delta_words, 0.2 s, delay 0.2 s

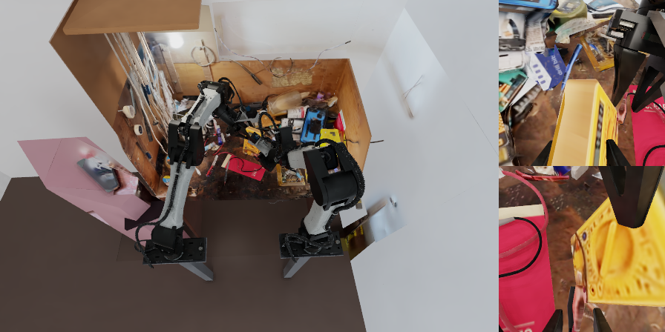R 24 853 536, -54 72 44, 56 -8 82, 24. L -12 802 611, 72 64 -26, -32 -1 -95, 40. Camera 889, -2 87 50, 100 2 0

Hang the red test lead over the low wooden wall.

R down 3 near 2 tipaway 0 close 1 L right 0 close 7
